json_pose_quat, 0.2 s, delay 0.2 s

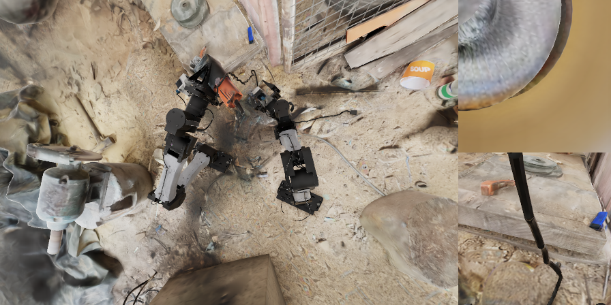R 362 130 127, 44 87 -23, 90 -41 16, 79. L 300 213 464, 100 -7 1, 1 34 94, 54. Camera 167 -50 1118, -11 18 -98, 39 -90 -21
{"right": {"position": [0.362, 0.130, 0.127], "rotation": [0.281, -0.633, -0.466, -0.551], "gripper": 0.079}, "left": {"position": [0.300, 0.213, 0.464], "rotation": [0.598, 0.422, 0.561, 0.388], "gripper": 0.054}}

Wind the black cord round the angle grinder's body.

{"right": {"position": [0.406, 0.191, 0.119], "rotation": [0.252, -0.592, -0.495, -0.584], "gripper": 0.073}, "left": {"position": [0.297, 0.213, 0.493], "rotation": [0.632, 0.396, 0.524, 0.411], "gripper": 0.014}}
